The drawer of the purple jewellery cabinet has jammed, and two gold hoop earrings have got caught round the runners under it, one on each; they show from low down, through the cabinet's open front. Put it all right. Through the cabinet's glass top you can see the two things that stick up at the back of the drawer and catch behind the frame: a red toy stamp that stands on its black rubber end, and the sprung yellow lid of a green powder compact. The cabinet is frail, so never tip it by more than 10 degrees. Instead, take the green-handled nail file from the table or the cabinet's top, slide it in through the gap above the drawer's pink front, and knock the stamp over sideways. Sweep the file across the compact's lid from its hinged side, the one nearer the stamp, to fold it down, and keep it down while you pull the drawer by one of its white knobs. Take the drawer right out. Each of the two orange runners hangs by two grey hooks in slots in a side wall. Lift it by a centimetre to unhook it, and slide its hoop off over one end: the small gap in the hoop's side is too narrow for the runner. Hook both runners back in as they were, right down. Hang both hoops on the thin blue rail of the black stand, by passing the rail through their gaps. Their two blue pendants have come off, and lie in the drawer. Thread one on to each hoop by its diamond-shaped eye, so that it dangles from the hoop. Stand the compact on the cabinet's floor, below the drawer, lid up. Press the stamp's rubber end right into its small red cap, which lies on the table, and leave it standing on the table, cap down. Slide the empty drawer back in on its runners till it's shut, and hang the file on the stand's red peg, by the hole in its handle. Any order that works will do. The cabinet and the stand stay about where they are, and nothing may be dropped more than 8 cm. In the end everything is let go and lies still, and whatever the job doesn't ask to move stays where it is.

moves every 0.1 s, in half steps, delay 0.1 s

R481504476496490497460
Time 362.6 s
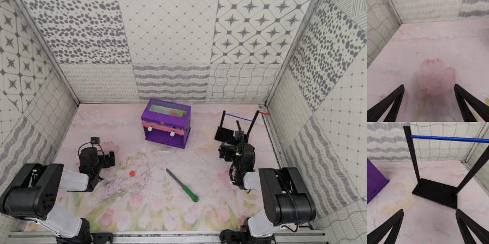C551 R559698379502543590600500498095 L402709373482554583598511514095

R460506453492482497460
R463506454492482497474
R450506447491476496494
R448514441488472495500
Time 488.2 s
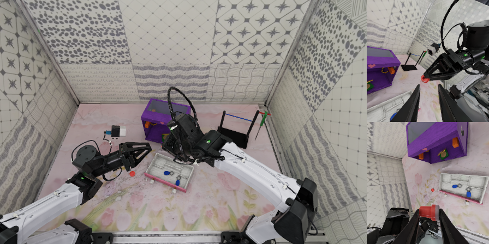C551 R485656349451574546574564477036 L471649344591493541532448421035

R496490502
R496488502
R496490502
R498490501
R496490502
R498490501
R495480503504498507500
R492472502505498511500 L499500498
R489466501506498512500
R488464499506496512500
R488460499505496515500
R488456499506496517500
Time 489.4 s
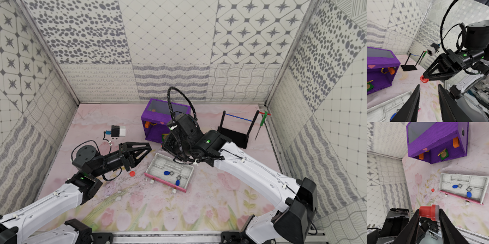C551 R485656349450573546573564477036 L471648344591493541532448421035

R486450498507496519500
R486444498508496521500
R486446498509496518500
R487450497509496518500
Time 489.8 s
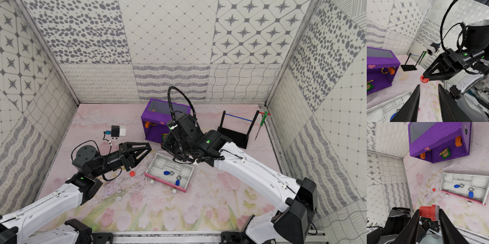C551 R484655349448572546572566478036 L471648344591493541532448421035

R490454498508496516500
R492458497505496515500
R494462496505496513500
R494462496505498513500
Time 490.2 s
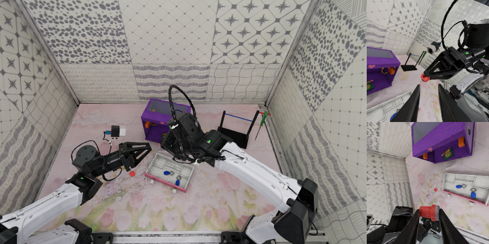C551 R484654349447571547571567479036 L471648344591493541532448421035

R494462496506498512500
R494462496506498512500
R494462496506498512500
R495462498506498512500
R495462498506498512500
R495466498505498511500
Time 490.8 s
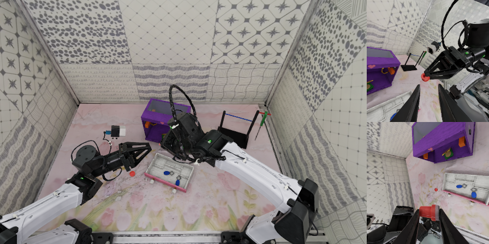C551 R484653349446570547571568480036 L471648344591493541532448421035

R495472498503498510500
R495474498503498510500
R494476496503498510500
R495476498504498507500
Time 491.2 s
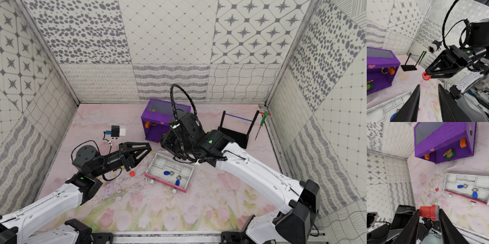C551 R484652349446569547570569480036 L471648344591493541532448421035

R495476498504498507500
R495476498504498507500
R495478498504498507500
R496478497504498507500
R497480499504498507500
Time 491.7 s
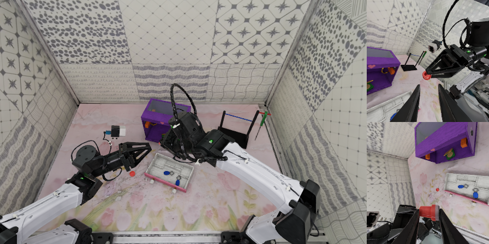C551 R483651349445569548570569480036 L471648344591493541532448421035

R497482499502498508500
R496482497501498506500
R496484497503498505500
R496484497
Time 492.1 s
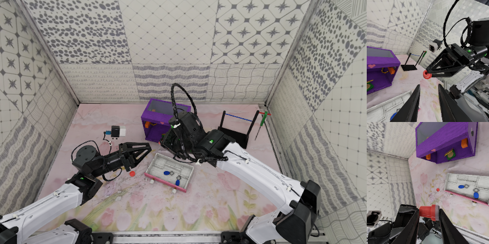C551 R483651349445568548569570481036 L471649344591493541532448421035

R497486499
R497486499
R497486499
R496486497501498506500
R496486497501498506500
R496488497
R497488499
R497488499
R497490499
R497490499
R497490499
R497490499
R498490501
R500490500
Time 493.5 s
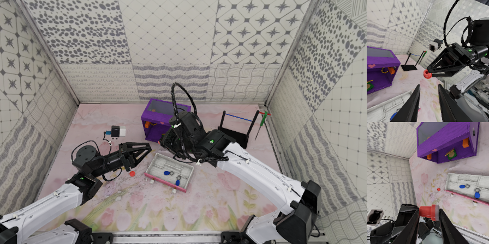C551 R483650349444568548568570481036 L471649344591493541532448421035

R500492500
R500494500
R500496500
hold
L514500506501500497500
L528500515500498496500
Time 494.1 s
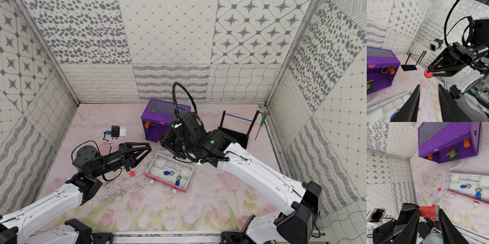C551 R483649349443567548568571481036 L471649344591493541532448421035

L538500521499498494500
L535494525498496492500
L526480525502494490500
L522468525506494490500
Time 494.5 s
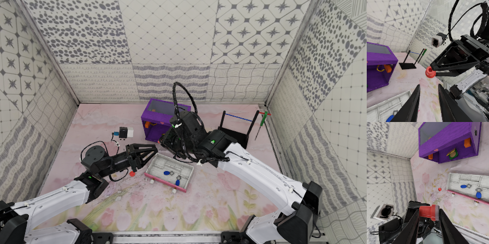C551 R483649349443567548567571481036 L476653345592495540531446422035

L519466524506496490500
L520470521504496491500
L513474516504496494500
L514476515504498494500
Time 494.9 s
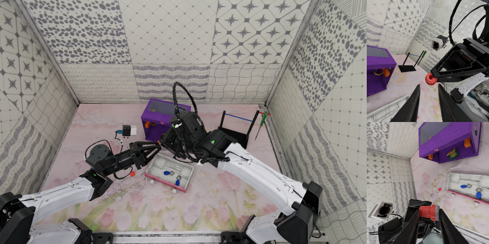C551 R483649349443566548567571481036 L479651347591492541530446422035

L514476518504498494500
L518478518
L514480513
L508480512
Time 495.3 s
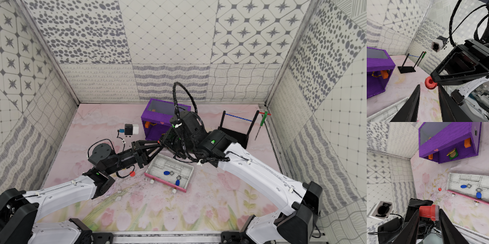C551 R483649349443566548567571481036 L481651348591491541530446421035

L504480512
L504480512
L504482512
L504482512
L504482512
L504482512
L504482512
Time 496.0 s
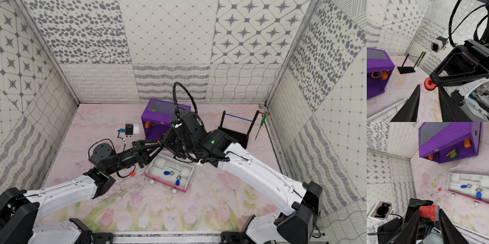C551 R483649349443566548567571481036 L481650348591491541530446421035

L503486510
L503492505
L501496502
hold
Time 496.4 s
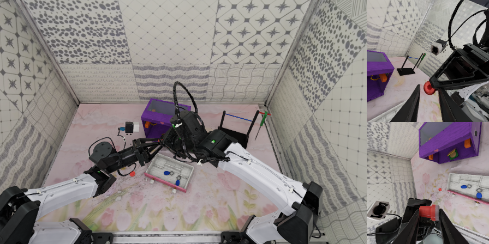C551 R483649349443566548567572481036 L482649349591489541529446421035

hold
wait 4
L501498502500498500465
L501498502500498500465
L498498501500498500483
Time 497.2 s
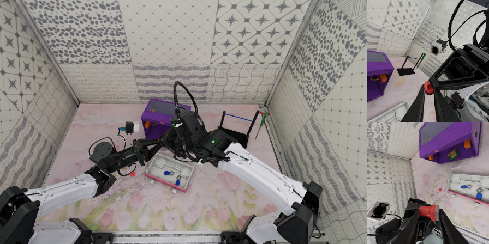C551 R483649349443566549567572481036 L482649349590489541530446421018

L498498501500500500483
L498498501500500500483
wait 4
R500502500499500498516
R500502500499500498516
R500502500499500498510
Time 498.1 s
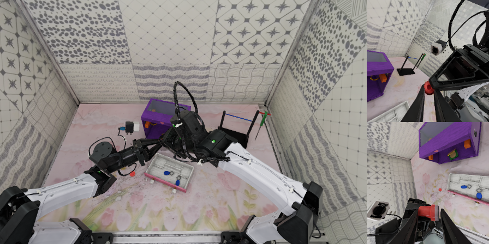C551 R483649349443566548567572481046 L482648349590489541529446421018

L501504497
L501506497
L499506498
L499506498
L499506498
R516480487 L499506498
R532462475 L499506498
R556454465509496495500 L499506498
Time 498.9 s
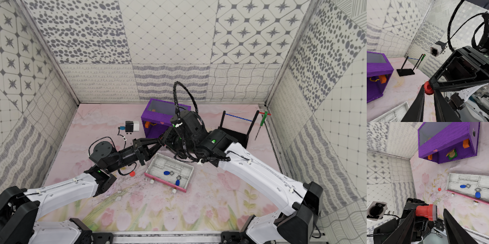C551 R484648348443567548568571481051 L482648349590489541529446421017

R574450460517494494500 L501506497
R578474472529488486500 L480530497501496511490
R577510488535486476500 L462554495502494521490
R554536500528488475500 L462556492502494521490
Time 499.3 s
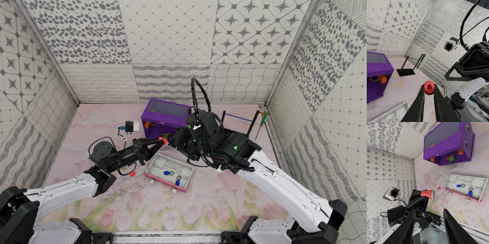C551 R494640342442563552569572490051 L481648349590489542531447421017

R539538511526490476500 L457574490501494529490
R532524515530488480500 L457588486498496532490
R539518516536488482500 L444602486499496538490
R530506514529492487500 L459584485499498530490
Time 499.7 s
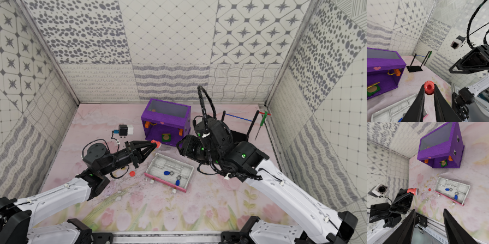C551 R501646342446565554577564501051 L474654350588498548541453422017

R528502515532492488500 L461586481499500530490
R527506518533490485500 L459592481498500532490
R538520517536490482500 L445602481498496537490
R528510515529492487500 L461580481498500528490
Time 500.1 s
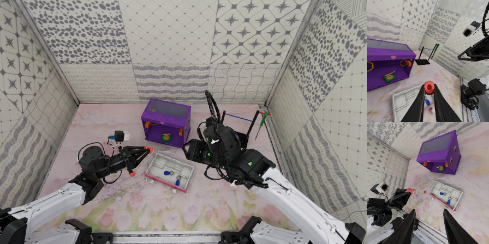C551 R506649342447561559581558513051 L466664349585509552550461423017

R528506515532492488500 L462582479499500530490
R529506517534490487500 L458588479498500532490
R537514515535488485500 L444600477498498537490
R524508512528490488500 L460582478497500529490
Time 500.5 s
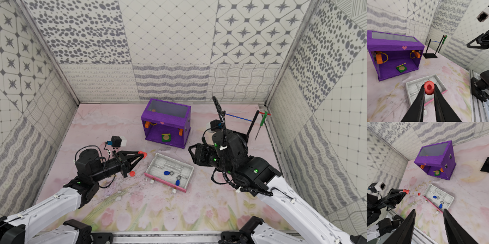C551 R512652343449558564584549522051 L459672349581519556559470425017

R519504511528488488500 L460584475496502527490
R519508511529486487500 L458588474497502529490
R527516509533484485500 L445598476498498532490
R520510508528488488500 L462578474497502526490
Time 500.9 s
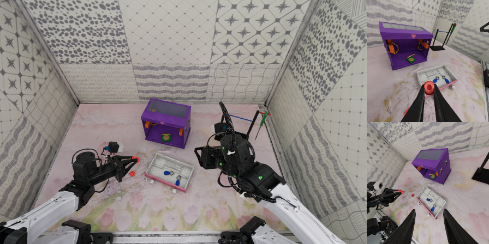C551 R518654344451554569586540530051 L451682349575529559565479427017

R517504507530486489500 L464576473497502526490
R519504511532484488500 L458578474499502530490
R527514509533484485500 L449590474498498532490
R519508506528486488500 L462578474497500524490
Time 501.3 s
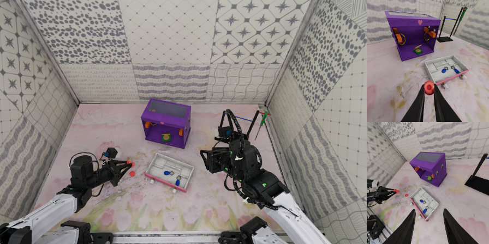C551 R523657345452549572587530538051 L444691348569538562570489429017

R514504506529482487500 L467574474496502522490
R516504505529482487500 L469566478497500521490
R522512507529482487500 L469564478497500520490
R513510504528484488500 L476558479497500517490
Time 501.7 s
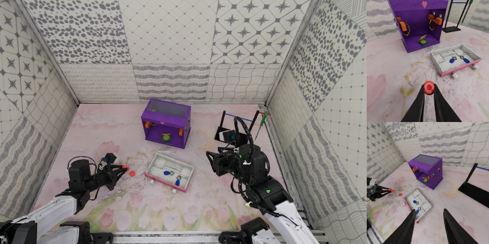C551 R528659345452544576587520545051 L438698347563544564572497431017

R508506503526482489500 L484542481496502511490
R505502502524484490500 L492528484497502508490
R506500504522486491500 L497520486
R506502504521486492500 L501520484
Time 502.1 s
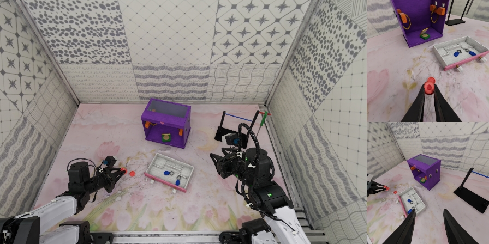C551 R532661345451540577586510550051 L435702346560548564572502431017

R505504502521486494500 L501520484
R505504502520488495500 L503520483
R502504499518488495500 L503518483
R498498501514490497500 L503518483495502498490
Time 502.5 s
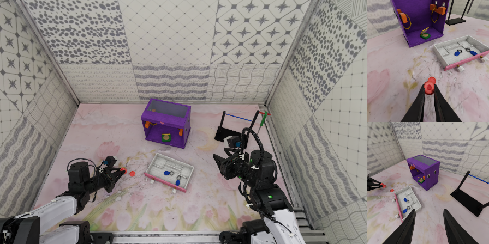C551 R534662346450537578585504553051 L435702346559548565573503431017

R496498500513492498500 L503518483
R494498501509492500500 L503518483495504498490
R494500501506494499500 L503518483495502498490
R496500500506496499500 L503520483495504498490
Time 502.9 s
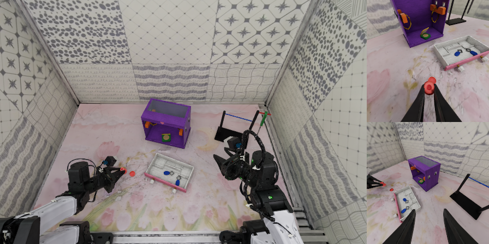C551 R534662346448535578583501555051 L435702347559548565573503431017

R496500502504496500500 L504520482495504498490
L503520480493504499490
R496500502 L503518480495502498490
R496500502 L503518480495504498490
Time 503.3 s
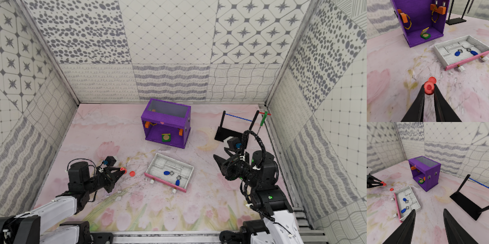C551 R534662346448535578583500556051 L435702347559548565573503431017

R496500502 L503518480495502498490
R496500502 L503518480495502498490
R496500502 L504518482495502498490
R496500502 L504518482495502498490
R496500502 L504518482495502498490
L503518480493502499490
R498504501 L502518481493502499490
R498504501 L503516483495502498490
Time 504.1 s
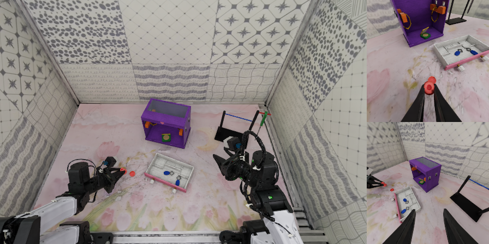C551 R534661346447534578582500557051 L435703346559548565573503431017

L503516485495502498490
L503516485495502498490
L503512487495502498490
L503512487
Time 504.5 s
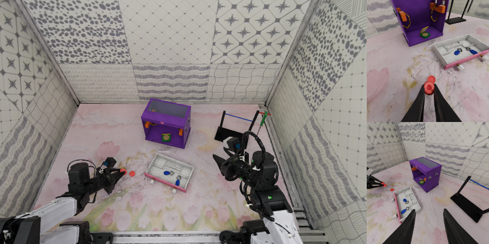C551 R534661346447533578582499557051 L435703346559548565573503431017

L503512487
L512516496485502510490
L520518503474502520490
L524520512465502529490
L518524518460498536490
L509538509456494538490
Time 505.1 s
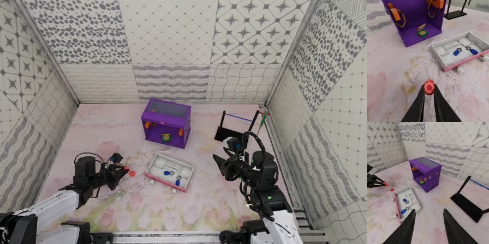C551 R534662346447533578582499557051 L439702349557557559570504429017

L504544500456492538490
L496542493462492531490
L491542487470492524490
L488540486477492516490
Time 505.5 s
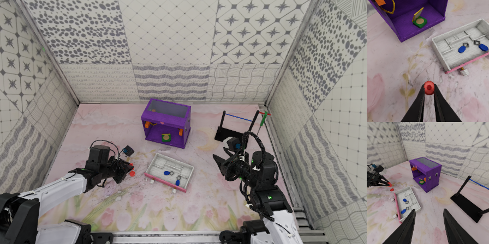C551 R534662346447533578582499557051 L443704352546573550569505428017

L490538485481494512490
L495532489486496507490
L496526493491498505490
L499522494492498502490
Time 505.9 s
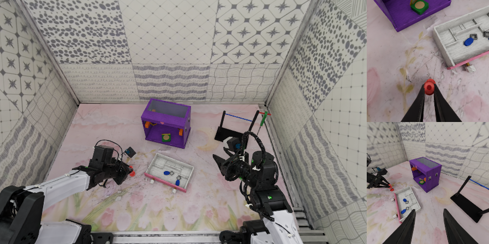C551 R534662346447533578582499557051 L441709351540579546571505429017

L500516496
L500512496
L500510496
L502510495
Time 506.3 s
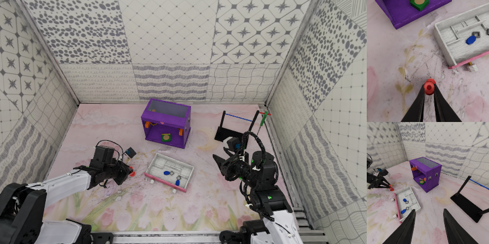C551 R534662346447533578582499557051 L441710351540580545571504430017

L502510495
L501510493
L499510494
L499510494
L499510494
L499510494
L499510494
L501508493
L502506495
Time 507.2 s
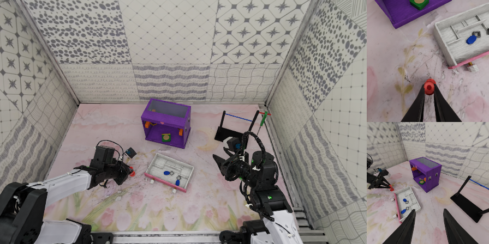C551 R534662346447533578582499557051 L441710351540580545571504430017

L500504496
L500504496
L500504496
L500504496
L500504496
L500504496
L500504496
L500504496
L500504496
L500502496
L500502496
L500506496
L502510495
L502512495
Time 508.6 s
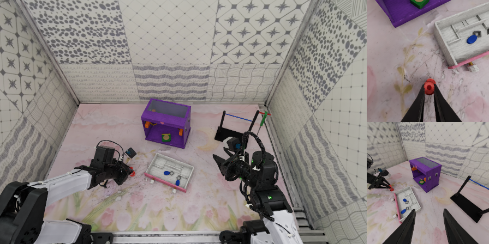C551 R534662346447533578582499557051 L441711351540581544571503430017

L501514493
L501514493
L501514493
L502514495
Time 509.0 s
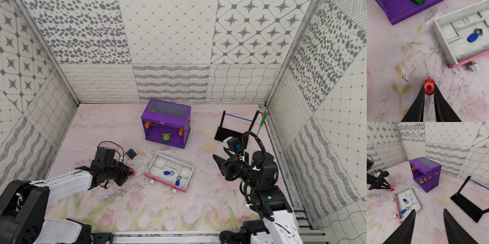C551 R534662346447533578582499557051 L441712350540581543571503430017

L500516496
L499514494
L498514492
L496514488
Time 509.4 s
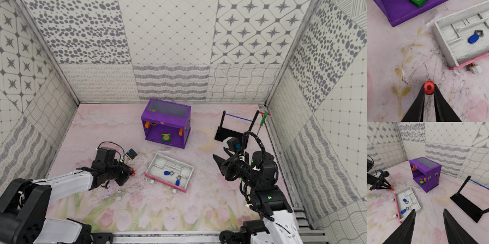C551 R534662346447533578582499557051 L442713351540580545571504430017

L496512488
L496512488
L496512488
L496512488
L496512488
L496512488
L496512488
L495510491
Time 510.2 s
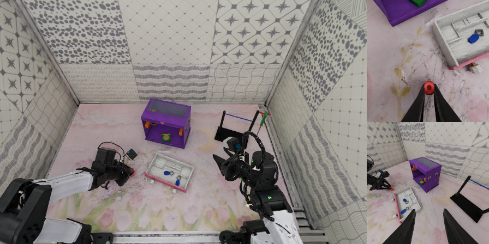C551 R534662346447533578582499557051 L442713351540580545571504430017

L495510491
L495510491
L495510491
L497510490
L497508490
L495508491
L495508491
L495510491
L497510490
L499508494
L504508498
L507508501
L509508504
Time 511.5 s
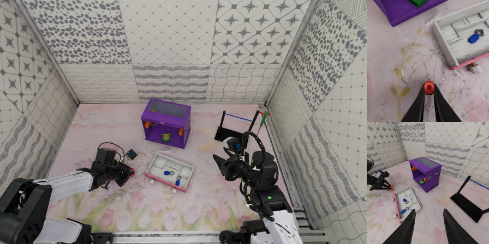C551 R534662346447533578582499557051 L442713351540579545571504430017

L508508503499500498490
L504510500504500494490
L501510497508500489490
L500510496512502485490
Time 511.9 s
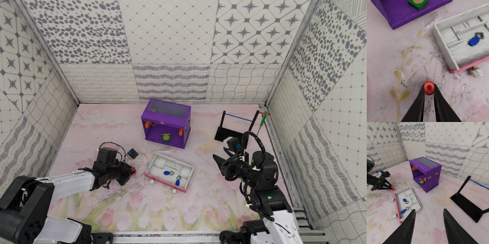C551 R534662346447533578582499557051 L443713352542578547571504430017

L501510493513502482490
L500510491513502482490
L500510491512502483490
L501508493513502482490
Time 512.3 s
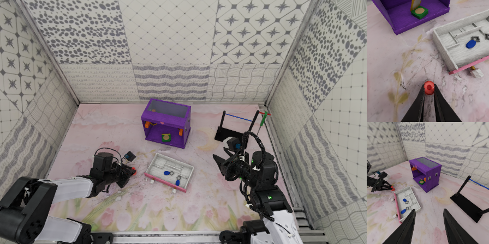C551 R534662346447533578582499557051 L443714352548569554571505430017

L502508495512502483490
L502508495511502486490
L499508494509502487490
L499508494509502487490
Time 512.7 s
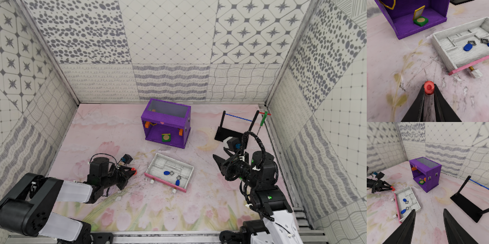C551 R534662346447533578582499557051 L443714352554560559572505430017

L498510492509502487490
L498510492507502487490
L498510492503500492490
L498510492
